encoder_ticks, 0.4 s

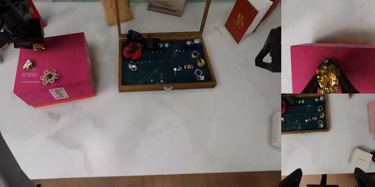R joints -13 77 98 -84 -5 -12, 275 -272 305, 44 0 -90, 0 -100 0, 92. L joints 13 126 117 -62 0 -1, 490 351 127, 31 9 -95, 25 -97 -1, 39. Camera 56 -2 559, 49 1 -87, 1 -100 0
1904,2921,3160,1088,1987,1917,92,2199,3477,3380,1341,2044,2033,39

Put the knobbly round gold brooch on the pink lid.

1904,2921,3160,1088,1987,1917,92,2203,3480,3390,1337,2050,2034,36
